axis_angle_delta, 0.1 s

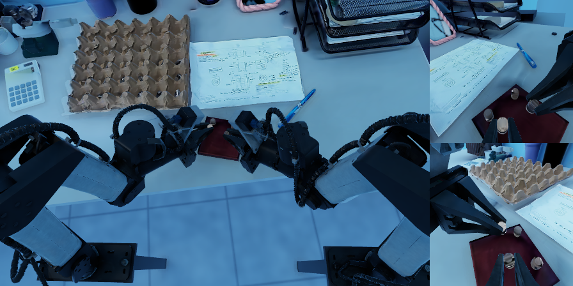R 278 -4 59, 53 79 -31, 83 -55 1, 12. L 294 49 61, 58 -76 -29, -80 -60 -2, 12. Camera -2 -11 687, 38 6 -92, 2 -100 -6

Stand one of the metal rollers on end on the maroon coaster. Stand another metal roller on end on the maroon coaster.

right position: -0.4 -0.6 -1.7; rotation: -0.76 0.59 -0.29 1.3; gripper: 0.5
left position: -0.6 0.6 -2.2; rotation: 0.58 0.79 0.18 2.1; gripper: 0.6
